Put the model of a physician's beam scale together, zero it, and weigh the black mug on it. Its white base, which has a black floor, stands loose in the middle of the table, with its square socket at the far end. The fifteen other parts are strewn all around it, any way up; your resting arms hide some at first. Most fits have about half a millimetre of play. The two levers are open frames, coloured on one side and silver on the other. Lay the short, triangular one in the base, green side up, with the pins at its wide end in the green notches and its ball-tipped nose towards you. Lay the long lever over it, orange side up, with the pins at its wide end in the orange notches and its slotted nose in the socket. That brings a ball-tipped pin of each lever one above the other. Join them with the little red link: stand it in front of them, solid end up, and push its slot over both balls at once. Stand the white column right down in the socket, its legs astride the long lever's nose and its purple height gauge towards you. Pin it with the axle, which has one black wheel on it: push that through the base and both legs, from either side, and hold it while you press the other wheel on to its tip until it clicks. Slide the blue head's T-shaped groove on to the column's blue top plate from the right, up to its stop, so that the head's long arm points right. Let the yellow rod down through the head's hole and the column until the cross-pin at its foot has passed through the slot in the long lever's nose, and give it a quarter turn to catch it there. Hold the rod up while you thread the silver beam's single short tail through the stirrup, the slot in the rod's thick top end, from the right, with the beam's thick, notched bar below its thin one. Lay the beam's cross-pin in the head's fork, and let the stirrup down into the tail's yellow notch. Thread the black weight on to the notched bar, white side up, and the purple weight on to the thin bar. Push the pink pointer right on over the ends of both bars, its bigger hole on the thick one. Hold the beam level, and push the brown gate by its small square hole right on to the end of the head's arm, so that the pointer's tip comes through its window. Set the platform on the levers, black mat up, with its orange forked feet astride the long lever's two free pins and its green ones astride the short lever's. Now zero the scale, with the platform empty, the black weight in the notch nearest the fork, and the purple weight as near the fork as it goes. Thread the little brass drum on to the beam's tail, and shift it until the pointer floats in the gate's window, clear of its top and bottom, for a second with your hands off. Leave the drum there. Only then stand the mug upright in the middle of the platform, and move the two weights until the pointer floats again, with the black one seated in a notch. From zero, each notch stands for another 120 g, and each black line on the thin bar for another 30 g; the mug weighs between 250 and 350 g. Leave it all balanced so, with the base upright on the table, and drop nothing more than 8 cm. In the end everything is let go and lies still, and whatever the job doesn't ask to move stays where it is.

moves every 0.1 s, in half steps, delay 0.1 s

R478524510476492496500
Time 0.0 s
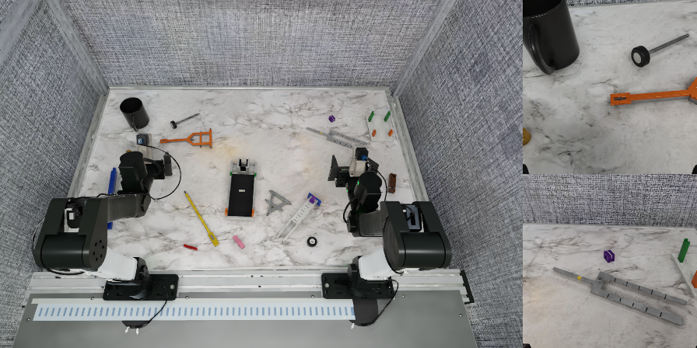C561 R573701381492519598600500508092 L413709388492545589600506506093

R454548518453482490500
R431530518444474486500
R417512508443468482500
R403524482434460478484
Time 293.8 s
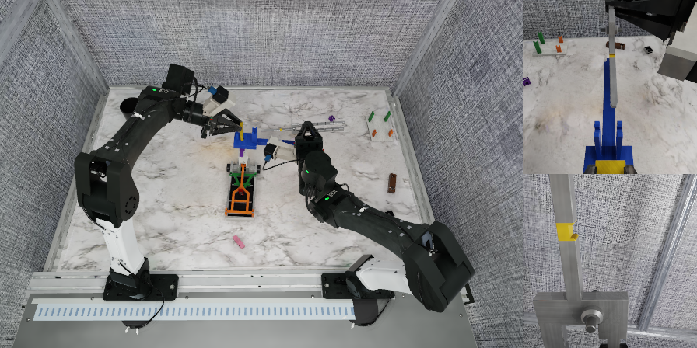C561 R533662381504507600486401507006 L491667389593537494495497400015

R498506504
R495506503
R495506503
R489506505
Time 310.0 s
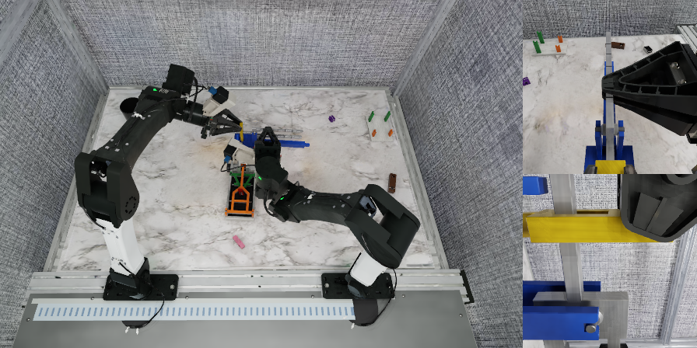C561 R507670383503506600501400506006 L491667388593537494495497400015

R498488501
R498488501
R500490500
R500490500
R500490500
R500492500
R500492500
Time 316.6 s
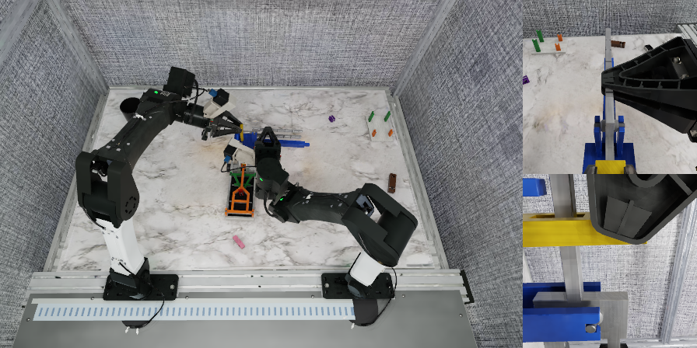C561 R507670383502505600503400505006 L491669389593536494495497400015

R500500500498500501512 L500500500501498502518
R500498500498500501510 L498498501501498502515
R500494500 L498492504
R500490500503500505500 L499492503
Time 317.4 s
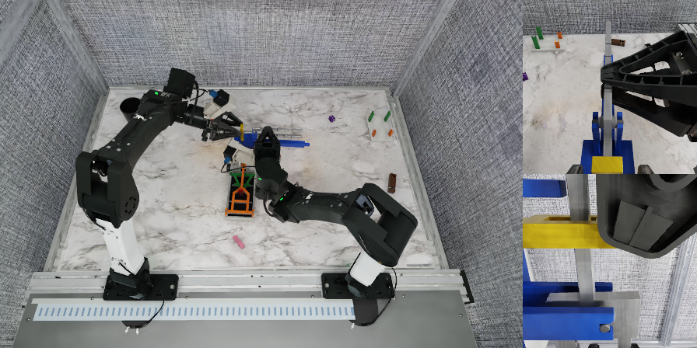C561 R506671383502506600501400506017 L491670388593537495496496400032

R500492500 L501494502
R500492500 L501496502
R500494500 L501496502
L501496502
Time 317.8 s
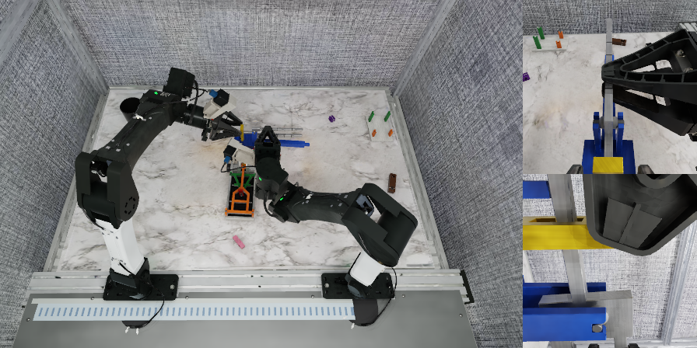C561 R506671383502505600502400505017 L491670389593537495496497400032

L501494502
hold
hold
hold
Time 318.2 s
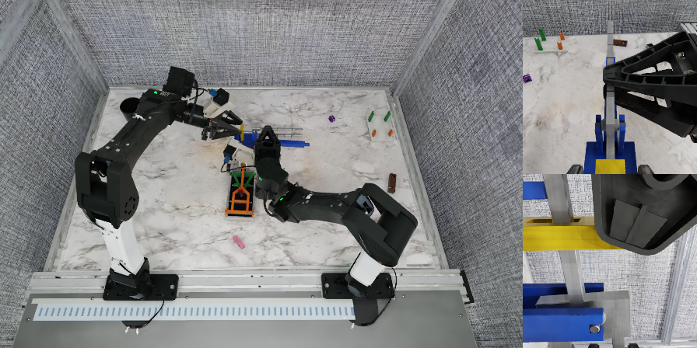C561 R506671383502505600502400505017 L491669389593537496496498400032

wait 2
R506500487500502500500 L488498493
R509500473500506500500 L478494488496502500500
R510504449499506503500 L462486489
R511510429497504507500 L447480491
R525542410492502517500 L437478502499500498500
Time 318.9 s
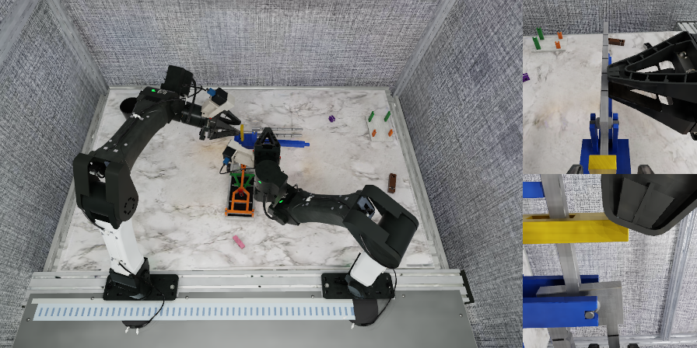C561 R506670379503505600504400505017 L489667388592538495496498400032

R544572405487502525500 L438486504498500497500
R576602430480510539500 L461500499495502496500
R599614458476518551500 L482512495491504497500
R619612485475532564500 L496522493489506498500
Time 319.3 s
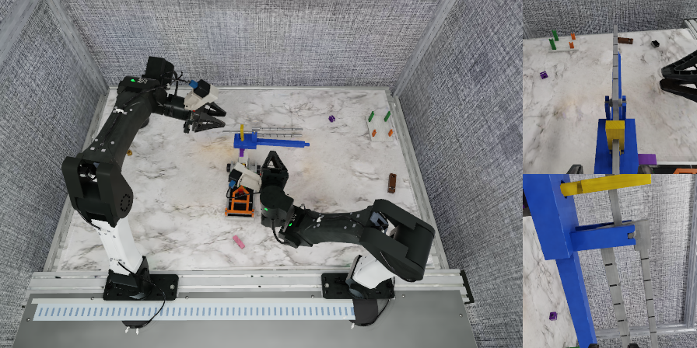C561 R511678366500511599518402511017 L480661390592539499498502400032

R636614500473542572500 L500520496491506497500
R645614497475550576500 L500520500491504497500
R648620486475554576500 L501524502488504496500
R646620468478556573500 L499522503489502498500
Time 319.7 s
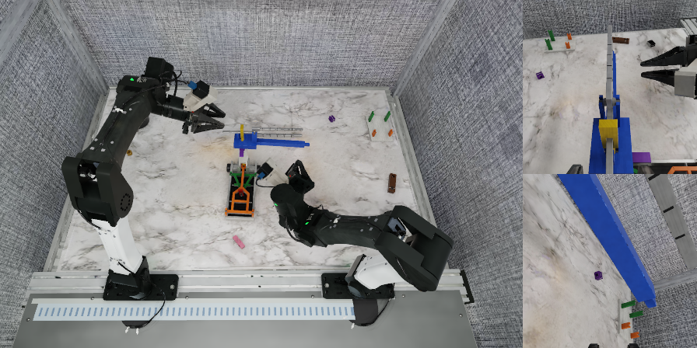C561 R531690367514524596555418512017 L480662389592539497497501400032

R644618454482560571500 L499514503493500497500
R643612438487564568500
R643606427490568566500 L497496499
R637596414493572559500
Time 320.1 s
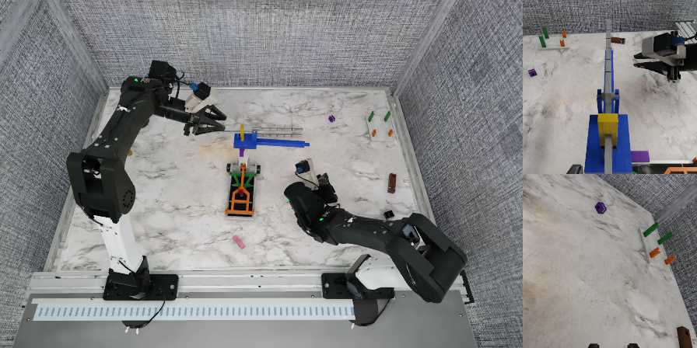C561 R553703364531538587584445494017 L480664389593537495496497400032

R632588405495576555500
R618572407498578552506
R613560410497580547506
R607544414499582543517 L501494497
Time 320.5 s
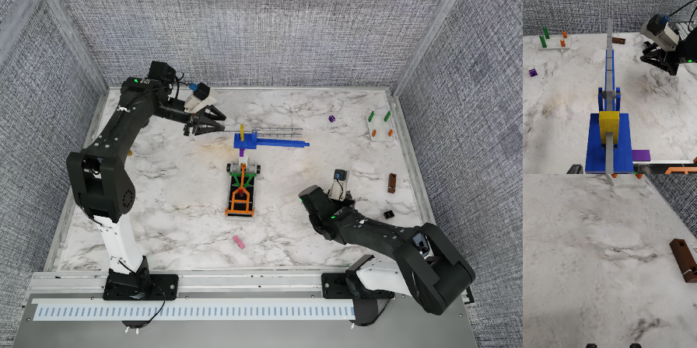C561 R572712355548549573588475460021 L480665389593537495496497400032

R600530419501584542514 L501494497
R585512426503584538514 L501494497
R578502428506582534507 L501492497
R561498432503570527500 L499494498
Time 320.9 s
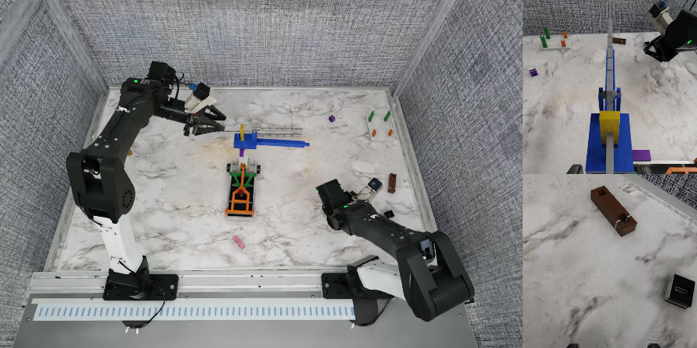C561 R587715348562559552565499424041 L480665389593537496496497400032

R552500433500558519500
R531504444495536510500
R518506455489520502500
R511508465487508499500
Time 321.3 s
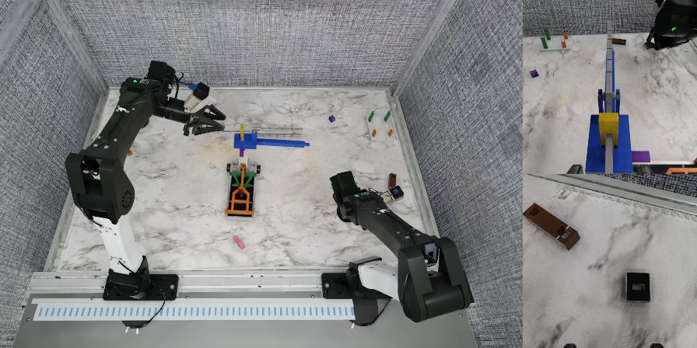C561 R594713343566564538540512409042 L480664389593537496496498400032

R509506470486504497500
R509506473485502495500
R510504472485502495500
R508504476487500494500
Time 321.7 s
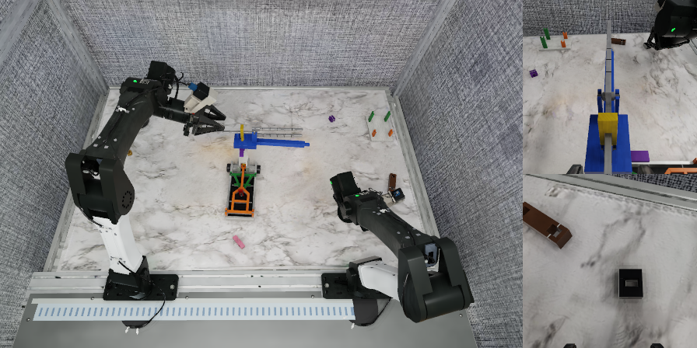C561 R594714342566565536538512408042 L480664389593537496496497400032

R507502481490500495500
R505502490493500497500
R503500493
R502500496
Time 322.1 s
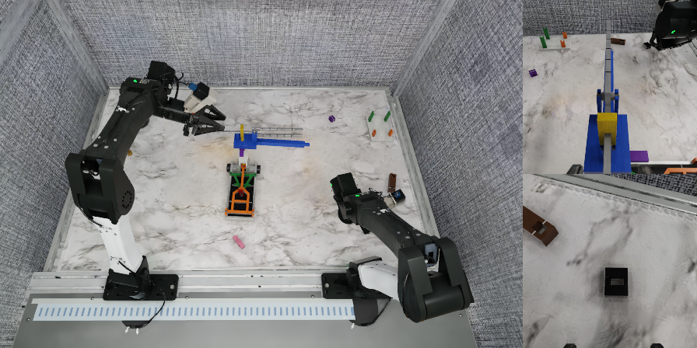C561 R595714339567566533538507408042 L480664389593537496496497400032

hold
hold
hold
R517514515509500487500
R530528528516502477500
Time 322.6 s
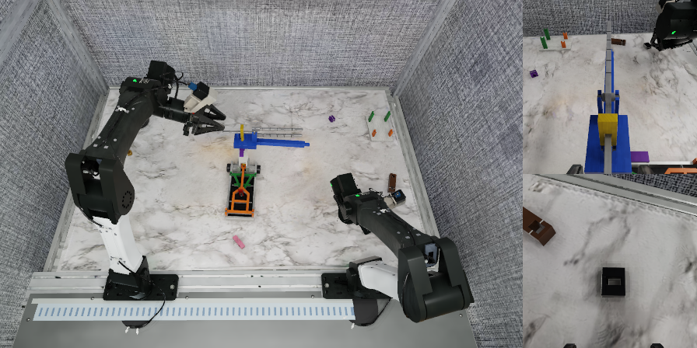C561 R595714339568566532538507408042 L480664389593537496496497400032

R529528527515502479500
R528526525513500480500
R526518526512498482500
R521514518507498486500
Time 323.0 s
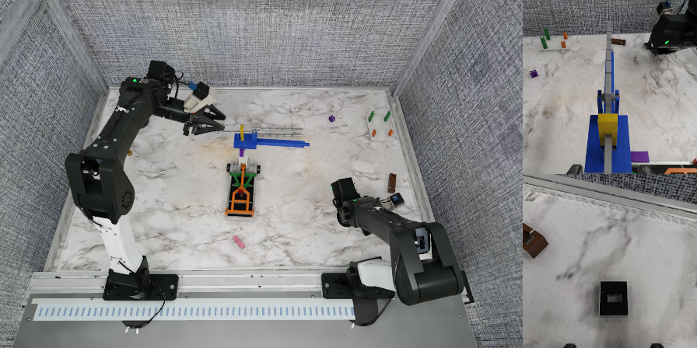C561 R599720340574559533537507407042 L480664389593537496496497400032

R519514511504498488500
R519510511502500489500
R517510504501500490500
R511504502500498493500
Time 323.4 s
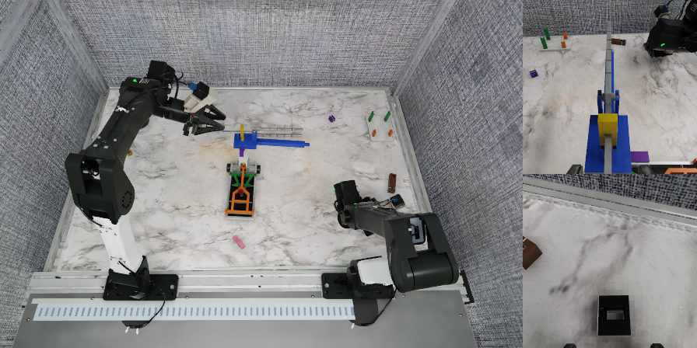C561 R602723341576555533536506407042 L480664389593537496496497400032

R505498504
R505498504
R504498502
R509502506
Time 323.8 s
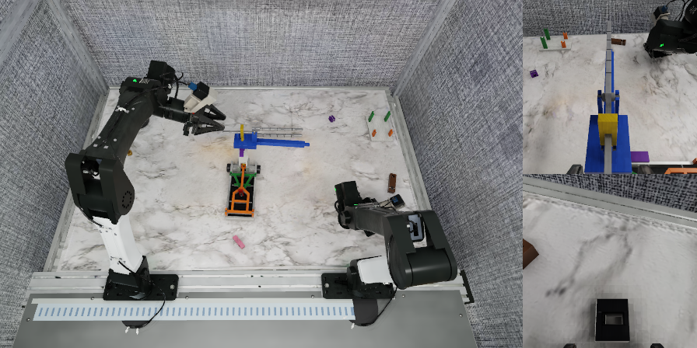C561 R603723341577555534537505407042 L480664389593537496496498400032

R511504510503498498500
R513506513
R512510511
R512512507497498499500
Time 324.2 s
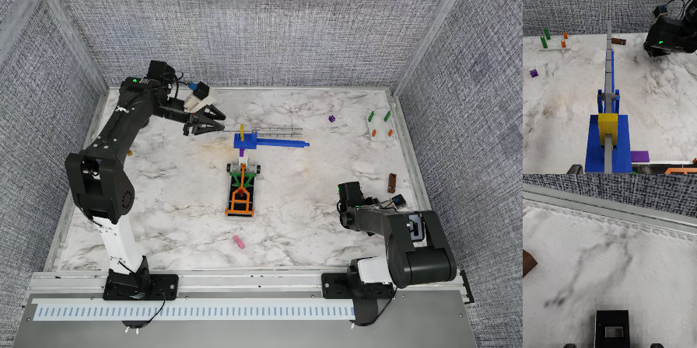C561 R605723342578553534537506407042 L480664389593537496496498400032

R512514504
R508514502
R502512503
R497510507
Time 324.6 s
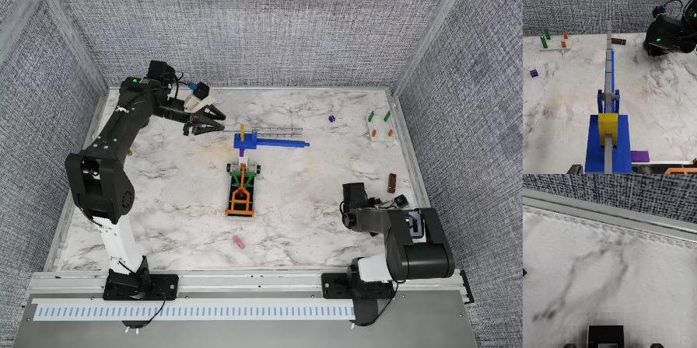C561 R607724342579552533536505407042 L480664389593537496496498400032

R495508508
R496508505
R495508503
R497508502
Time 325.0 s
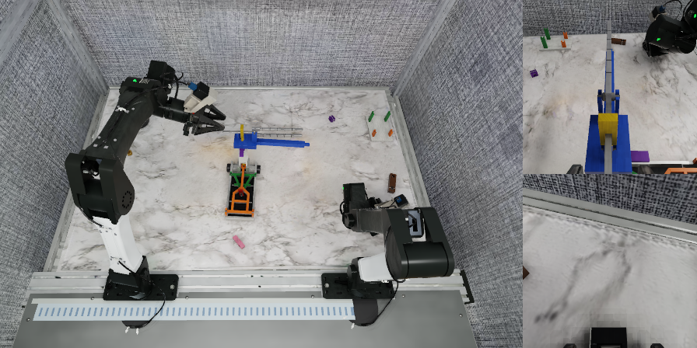C561 R607724342579552534537505407042 L480664389593537496496498400032

R497506502
R497506502
R497504499
hold
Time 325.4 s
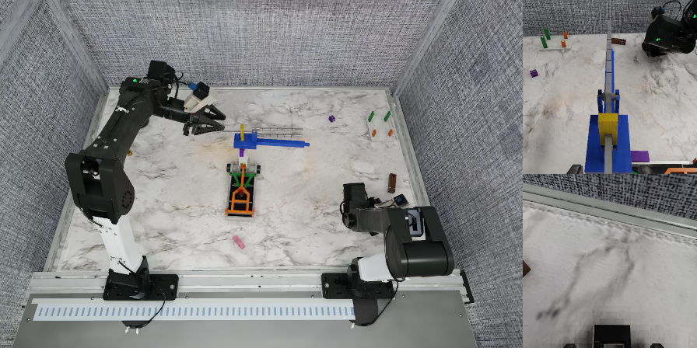C561 R607725343578553534537505407042 L480664389593537496496498400032

hold
hold
R500500500500502500460
R500500500500502500460
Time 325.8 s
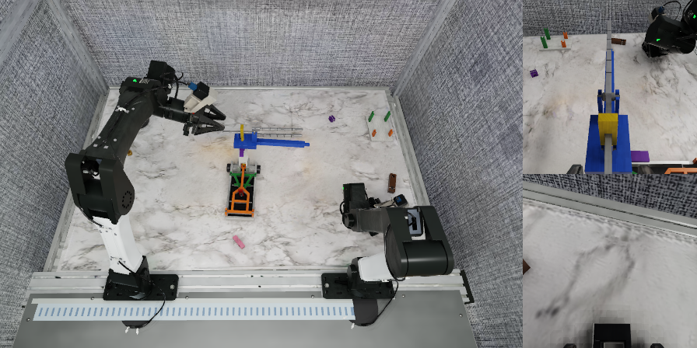C561 R607725343577553534537505407032 L480664389593537496496498400032

R500500500500500500480
R500500500500500500480
R500500500500502500480
hold
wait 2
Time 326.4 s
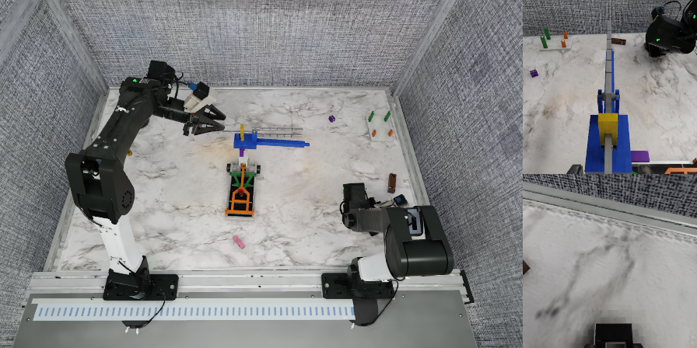C561 R607725343578553534537505407021 L480664389593537496496498400032

hold
hold
hold
hold
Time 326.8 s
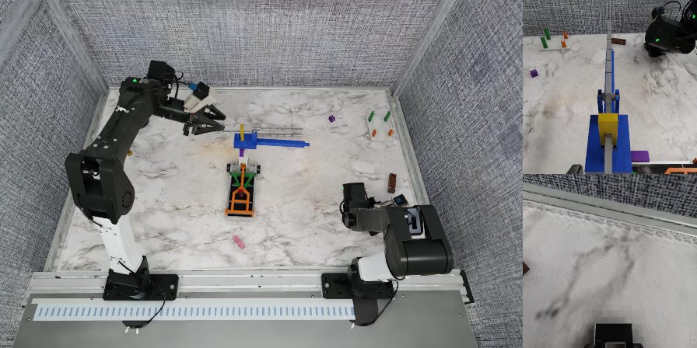C561 R607725343578553534537505407021 L480664389593537496496498400032

hold
R491484489495502510490
R484470479490506521490
R468458487496516545490
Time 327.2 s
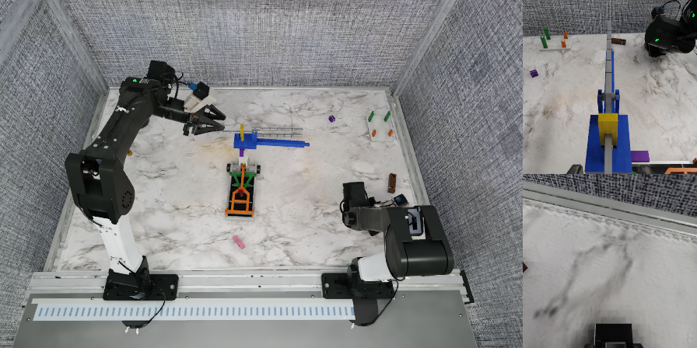C561 R606725342577555532536504407021 L480664389593537496496498400032

R457458497503528564490
R447468499503536579490
R440478491503538586490
R433484488502540592490
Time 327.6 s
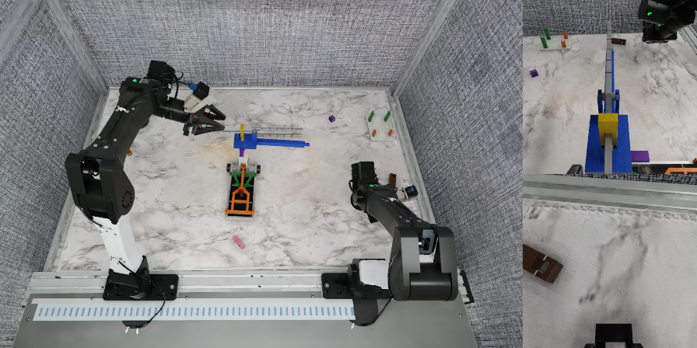C561 R602716347561574528520519404021 L480664389593537496496498400032

R428486492504540595490
R426488500507538596490
R423494507509538594490
R423500509510536596490
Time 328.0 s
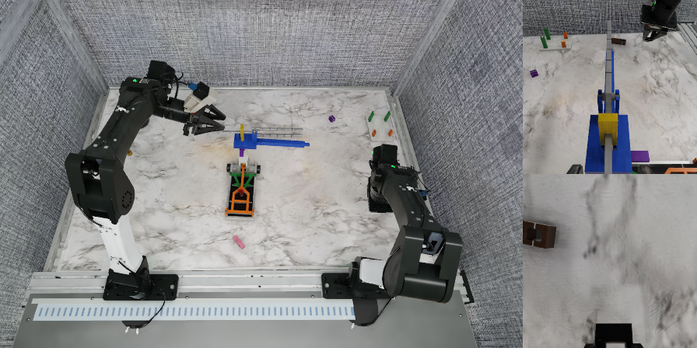C561 R596713347529593522489526404021 L480664389593537496496498400032

R423498517511536595490
R430498521514536591490
R437498528518534586490
R449508524515528571490
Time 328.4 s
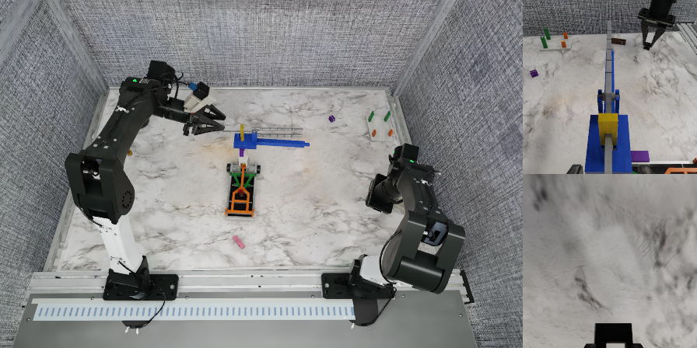C561 R589715348492597523458518411021 L480664389593537496496498400032

R459520522512522556490
R467528514509512537490
R475532509508506523490
R484528508509502513490
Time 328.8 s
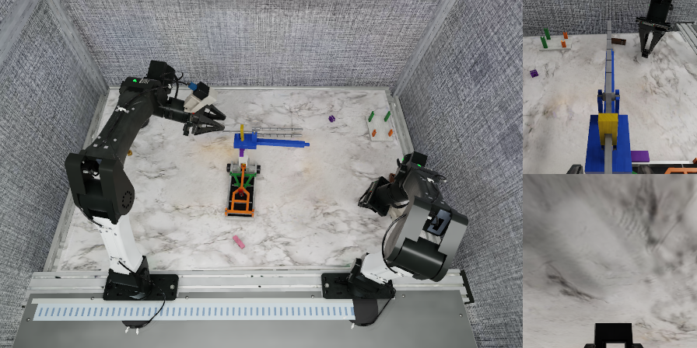C561 R585720349471592527444507417021 L480664389593537496496498400032

R489526505507500507490
R492518505506500506490
R493508504506500506490
R493502504506500506490
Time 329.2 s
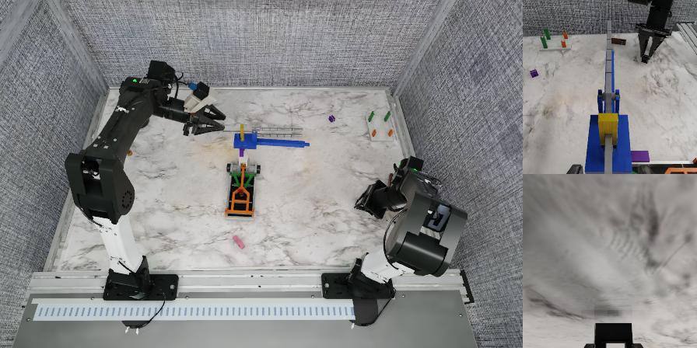C561 R584724349469591528443506418021 L480664389593537496496498400032

R492500503506500506490
R493500500503500505490
R492500498503500505490
R494500499
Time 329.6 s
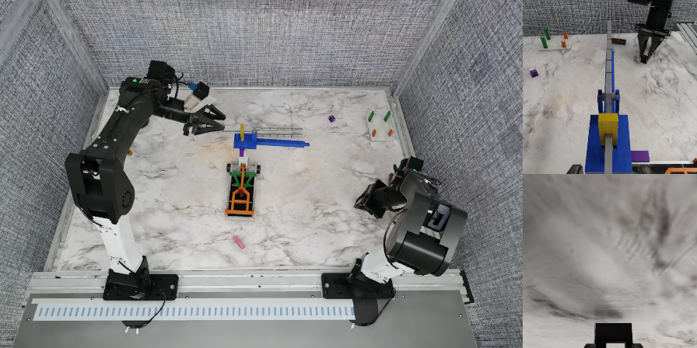C561 R584724350469590529443507418021 L480664389593537496496498400032

R496498500
hold
hold
hold
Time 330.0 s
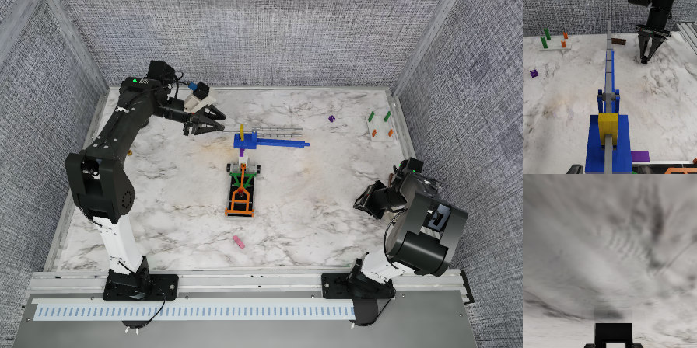C561 R584725349467590530443506418021 L480664389593537496496498400032

R500500500
R501502502
R501504502
R500506500
R499508498
